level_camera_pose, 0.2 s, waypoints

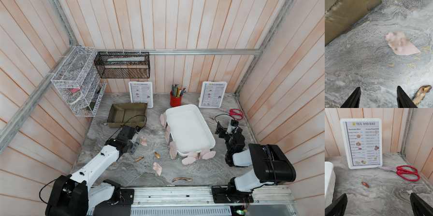R 391 759 478, 15 14 98, 99 1 -15, 94. L -193 802 368, -2 88 47, 86 26 -45, 52. Camera 879, -1 78 63, 100 1 0
R598690369515514598599501485094 L452701342498588547586526455052

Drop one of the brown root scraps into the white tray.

L458704330501599514567510426039
